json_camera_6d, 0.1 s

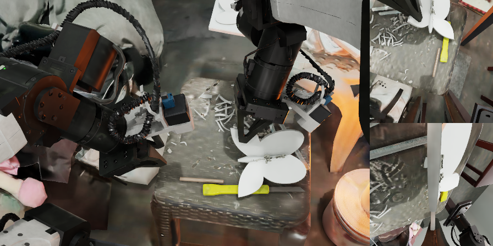R 101 22 574, -21 82 53, 0 55 -84, 0. L -42 46 527, 61 35 72, 12 85 -51, 27. Camera 582, -10 -53 -84
{"right": {"position": [0.101, 0.022, 0.574], "rotation": [0.977, 0.180, 0.113, -0.004, 0.546, -0.838], "gripper": 0.000}, "left": {"position": [-0.042, 0.046, 0.527], "rotation": [0.786, -0.395, -0.475, 0.118, 0.850, -0.513], "gripper": 0.027}}

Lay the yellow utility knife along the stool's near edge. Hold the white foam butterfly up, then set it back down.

{"right": {"position": [0.081, 0.048, 0.558], "rotation": [0.961, 0.237, 0.142, -0.006, 0.534, -0.846], "gripper": 0.000}, "left": {"position": [-0.049, 0.056, 0.516], "rotation": [0.784, -0.389, -0.483, 0.076, 0.833, -0.549], "gripper": 0.027}}
